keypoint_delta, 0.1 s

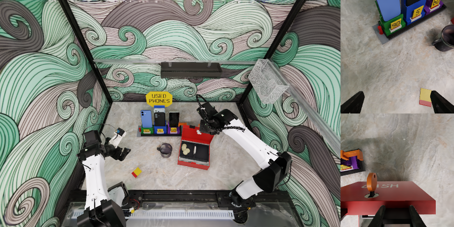R 216 667 436, 9 90 43, 98 0 -19, 32. L -260 717 348, 32 77 55, 86 0 -50, 93. Camera 894, 1 77 64, 100 -1 0

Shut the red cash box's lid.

R493503460508489518498491517 L500500500504500498496500502
